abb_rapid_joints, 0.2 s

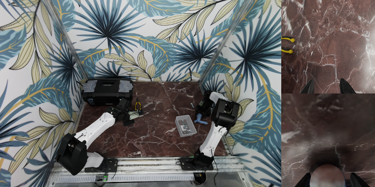R joints -21 124 91 -67 0 -2, 336 -437 18, -19 8 -98, -34 -94 -1, 54. L joints -30 80 56 -40 14 47, 263 105 133, 24 -43 -87, -97 -20 -17, 38. Camera -91 64 896, 61 -2 -79, -2 -100 1
T_ROB_R: MoveAbsJ [-21.4,124.4,91.0,-66.8,-0.3,-1.8], vmax, fine, tool0;
T_ROB_R: g_MoveTo 54.5;
T_ROB_L: MoveAbsJ [-29.9,79.6,56.4,-39.9,14.2,46.6], vmax, fine, tool0;
T_ROB_L: g_MoveTo 37.6;

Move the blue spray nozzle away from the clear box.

T_ROB_R: MoveAbsJ [-21.4,122.5,96.1,-73.9,-0.3,-1.7], vmax, fine, tool0;
T_ROB_L: g_MoveTo 37.3;
